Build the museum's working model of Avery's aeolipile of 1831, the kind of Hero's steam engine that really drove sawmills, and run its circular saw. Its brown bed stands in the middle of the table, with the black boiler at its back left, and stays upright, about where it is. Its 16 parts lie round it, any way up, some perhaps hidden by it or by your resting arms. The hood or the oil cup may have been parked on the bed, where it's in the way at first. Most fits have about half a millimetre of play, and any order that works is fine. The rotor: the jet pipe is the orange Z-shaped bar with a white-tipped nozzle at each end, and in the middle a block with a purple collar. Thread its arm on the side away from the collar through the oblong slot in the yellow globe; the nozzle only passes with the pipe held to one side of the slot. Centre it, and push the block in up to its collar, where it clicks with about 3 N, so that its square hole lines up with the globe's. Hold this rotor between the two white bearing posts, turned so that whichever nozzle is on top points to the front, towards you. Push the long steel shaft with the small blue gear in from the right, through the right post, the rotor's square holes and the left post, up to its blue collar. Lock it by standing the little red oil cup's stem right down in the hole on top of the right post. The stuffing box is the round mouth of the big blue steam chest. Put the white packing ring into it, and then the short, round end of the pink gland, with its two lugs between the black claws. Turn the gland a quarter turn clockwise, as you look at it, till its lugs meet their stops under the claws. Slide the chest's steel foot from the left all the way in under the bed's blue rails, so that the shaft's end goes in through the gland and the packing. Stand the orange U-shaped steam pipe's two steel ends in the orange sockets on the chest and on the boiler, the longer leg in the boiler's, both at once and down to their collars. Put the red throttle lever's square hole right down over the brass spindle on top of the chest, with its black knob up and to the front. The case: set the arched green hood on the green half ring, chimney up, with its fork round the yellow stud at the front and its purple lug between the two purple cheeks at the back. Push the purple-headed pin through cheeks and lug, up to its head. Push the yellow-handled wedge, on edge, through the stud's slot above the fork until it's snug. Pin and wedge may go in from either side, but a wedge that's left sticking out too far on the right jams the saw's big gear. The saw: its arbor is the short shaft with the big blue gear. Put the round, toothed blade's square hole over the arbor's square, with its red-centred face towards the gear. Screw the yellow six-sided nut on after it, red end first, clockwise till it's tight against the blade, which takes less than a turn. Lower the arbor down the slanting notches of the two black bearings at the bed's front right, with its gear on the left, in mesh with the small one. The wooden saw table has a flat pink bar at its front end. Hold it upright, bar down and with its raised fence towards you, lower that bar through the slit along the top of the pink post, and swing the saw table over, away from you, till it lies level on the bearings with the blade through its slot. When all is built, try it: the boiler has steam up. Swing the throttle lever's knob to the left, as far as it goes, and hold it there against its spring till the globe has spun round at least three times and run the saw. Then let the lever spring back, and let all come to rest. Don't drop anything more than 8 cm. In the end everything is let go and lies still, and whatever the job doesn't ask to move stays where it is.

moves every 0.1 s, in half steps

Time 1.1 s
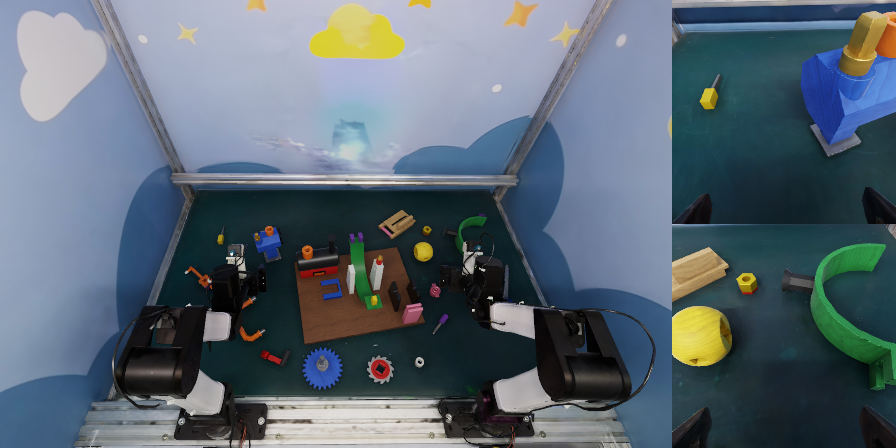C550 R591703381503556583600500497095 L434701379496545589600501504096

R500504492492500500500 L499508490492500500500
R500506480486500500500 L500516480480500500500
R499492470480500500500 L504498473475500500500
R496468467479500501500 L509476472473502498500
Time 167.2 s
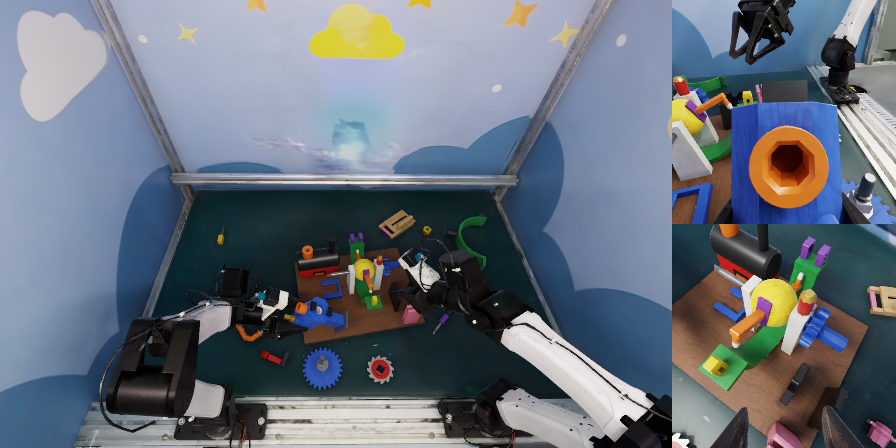C550 R546678352453566559574493566048 L483686334599512498498504400057

R648524534534576529500
R647528526537574529500
R631526525539568526500
R617520528544560524500
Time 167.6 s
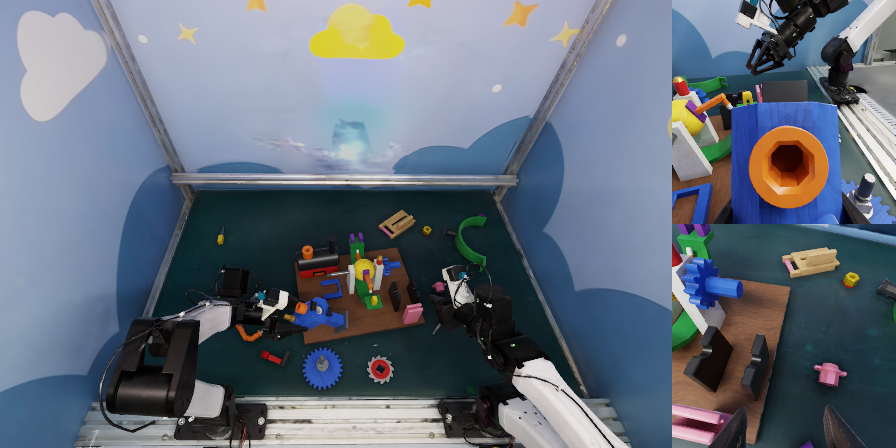C550 R570690353474554580594497533049 L483686334599512498497504400057

R585524532535546516500
R565530534527534510500
R538534536513520504500
R521532535507512501500
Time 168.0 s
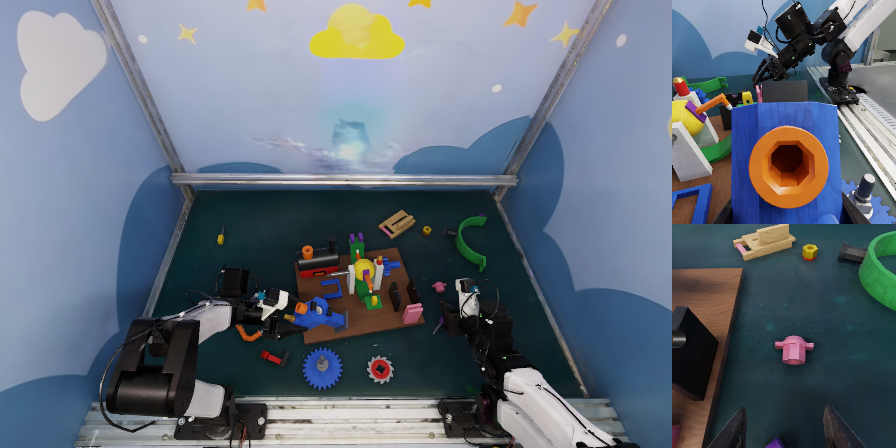C550 R579704354485553583598501517049 L483686334599512498497504400057

R510506535511508500500
R505484537517506500500
R508464534523506500500
R507462530521504502500
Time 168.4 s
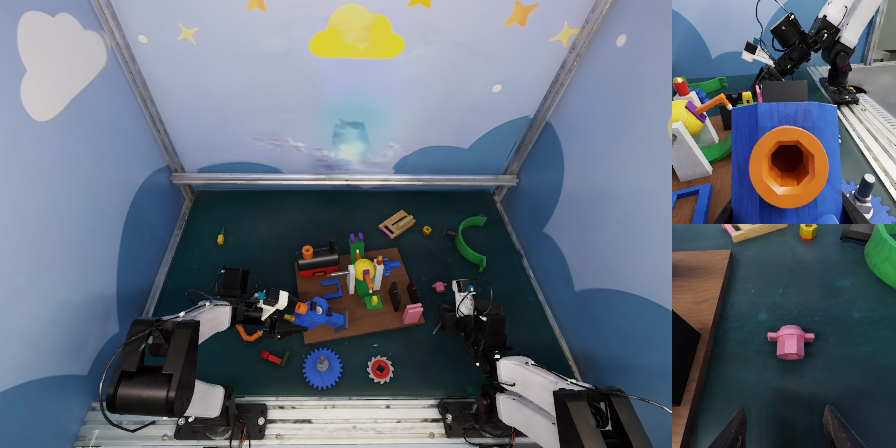C550 R579709356486555582599501516049 L483686334599512498497504400057

R507468521517504500500
R507474516511504500500
R507478513510504499500
R507480510508504500500
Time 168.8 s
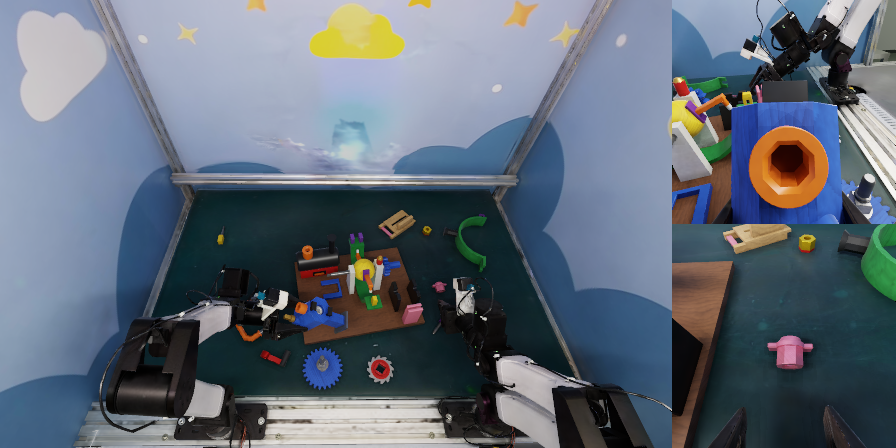C550 R579707357486552584599501516049 L483686334599512498497504400057

R507482510508504500500
R506484509507502499500
R504490507
R504494504
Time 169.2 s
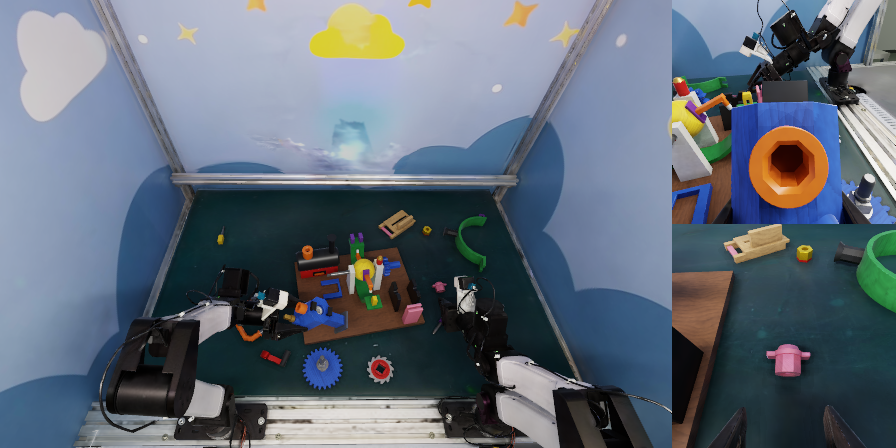C550 R579706358486550586599501515049 L483685334599512498497504400057

R503496503
hold
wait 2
R499486513508502500500
R497472525517502500500
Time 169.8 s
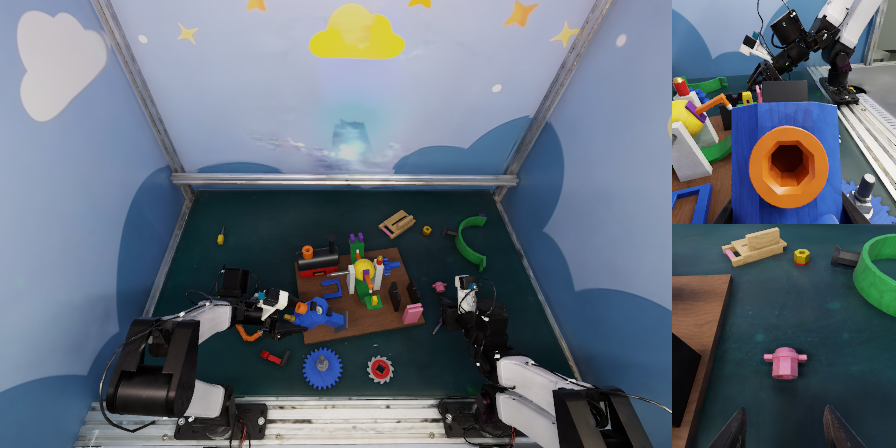C550 R580705359488548587599500514049 L483685334599512498497504400057

R494476537521502502500
R494484542520504503500
R491506540511502503500
R490512532507502504500
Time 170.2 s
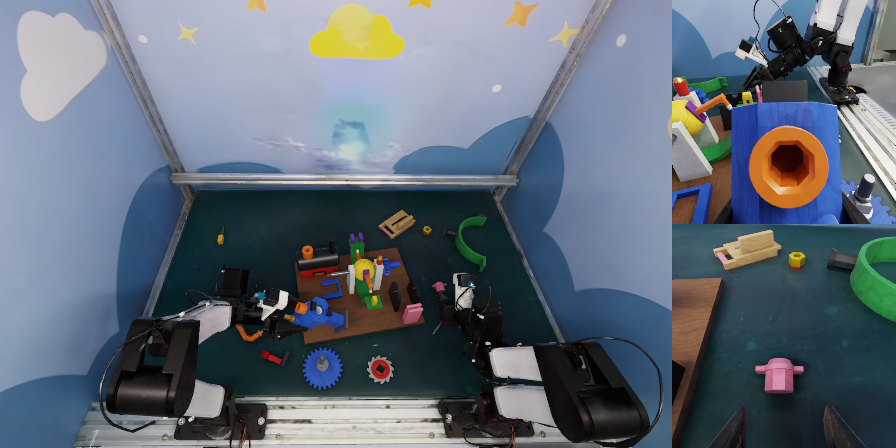C550 R580708363490547588599499512049 L483685334599512498497504400057

R490512530506502503500
R489510523504500504500
R489508520503500503500
R491510517
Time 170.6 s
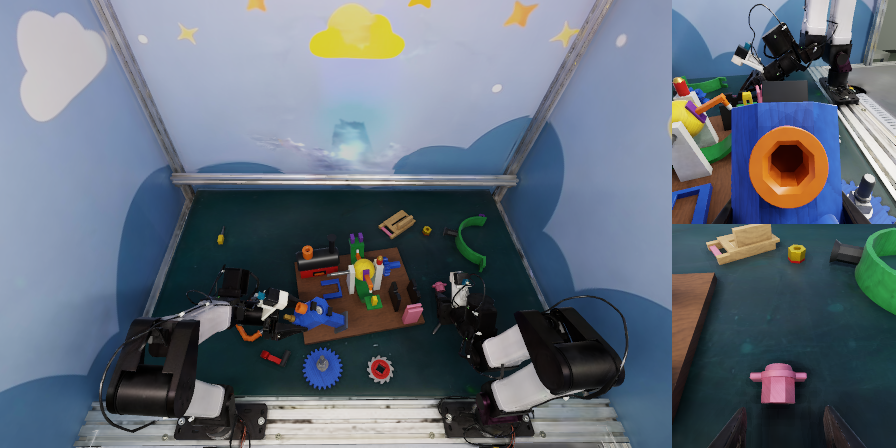C550 R580711366490547588599499511049 L483685334599512498497504400057

R490512513500500503500
R491516508
R491514508497500503500
R490512507
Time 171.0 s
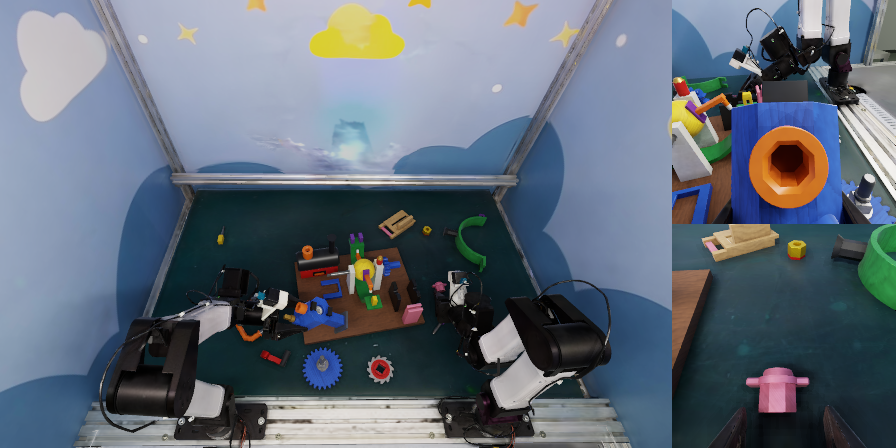C550 R580713367491548587599499511049 L483685334599512498497504400057

R490512507
R490514507
R493514504
R493510501
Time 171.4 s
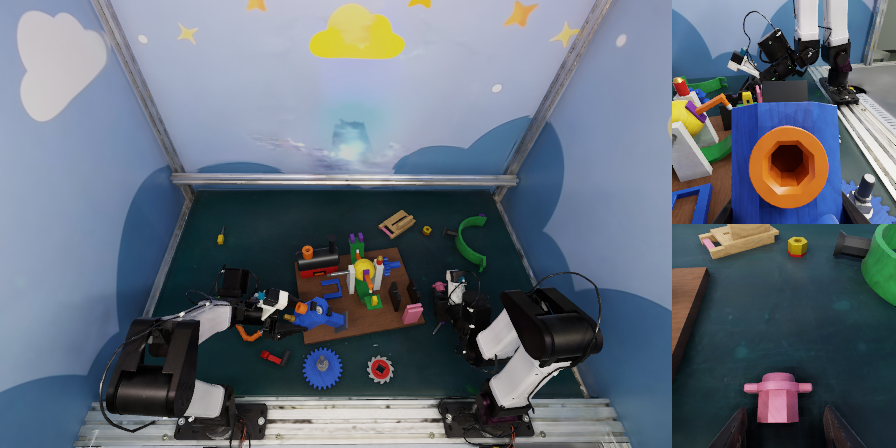C550 R579714368491548587599499511049 L483685334599512498497504400057

R493504499
R493504499
R492506497
R494506497
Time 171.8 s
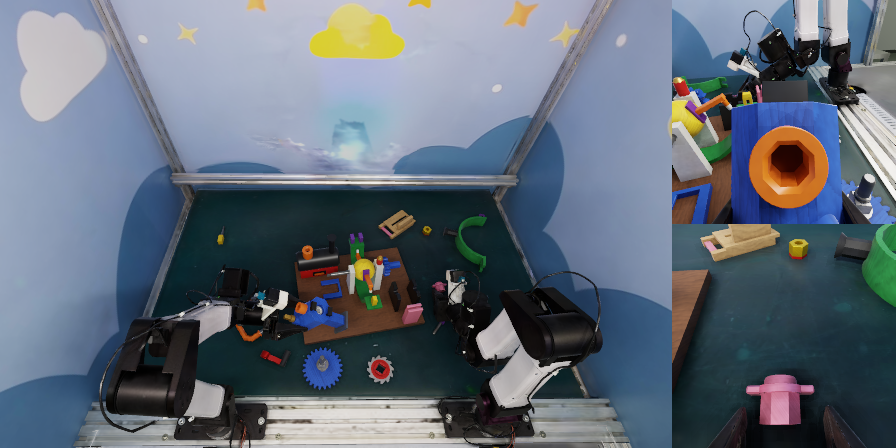C550 R579714369490548587599500511049 L483685334599512498497504400057

R496506499
R499506499
hold
hold
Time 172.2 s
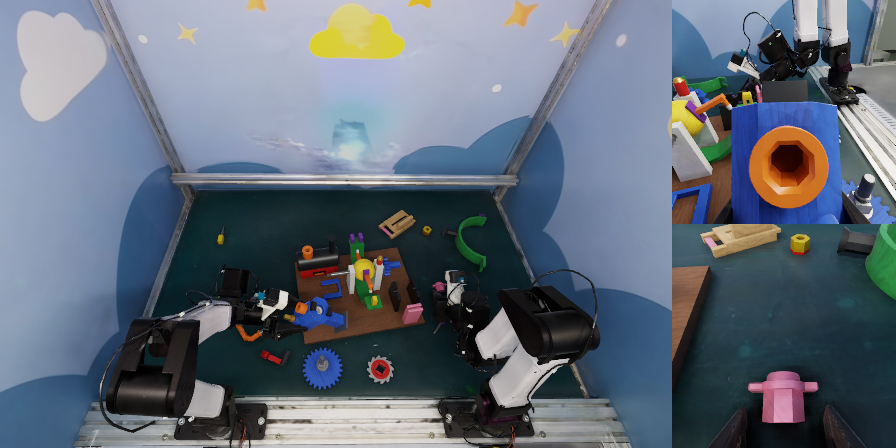C550 R579715368490549587599501511049 L483685334599512498497504400057

hold
hold
R500500500499500499462
R500500500499500499462
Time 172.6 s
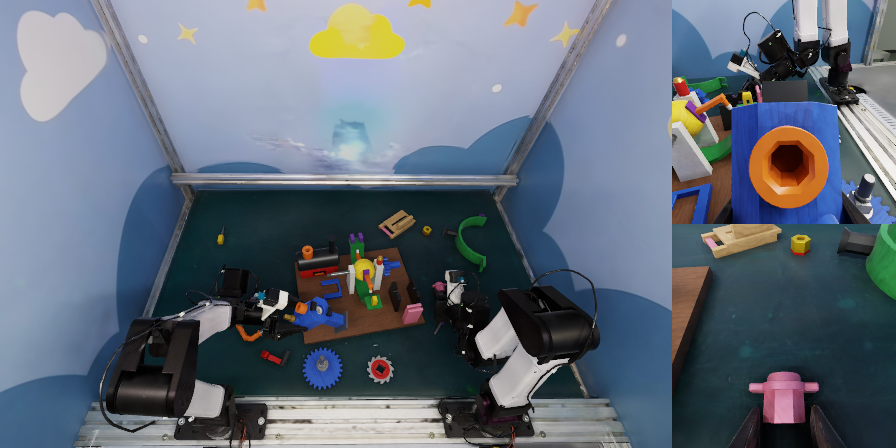C550 R578715369490548587599501511028 L483685334599512498497504400057

R500500500499500499479
R503502497497500500489
R501500499497500500489
R500500497497500500489
